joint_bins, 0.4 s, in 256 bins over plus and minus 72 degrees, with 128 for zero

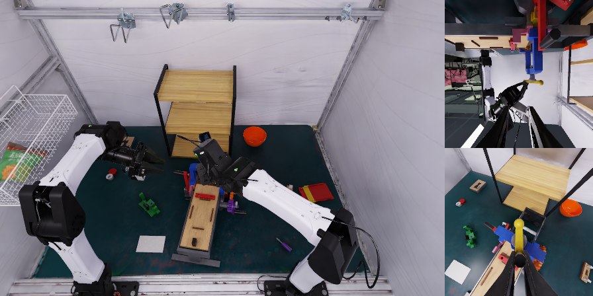R joints 48 89 84 -42 19 18, 327 -26 249, 69 26 -68, 37 -93 1, 14. L joints -4 104 96 -84 67 -85, 318 131 258, -6 -92 -39, 99 -9 5, 31. Camera -139 -67 873, 66 0 -75, -1 -100 0

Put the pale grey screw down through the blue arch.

128 127 125 131 128 128 0 128 128 128 128 128 128 88
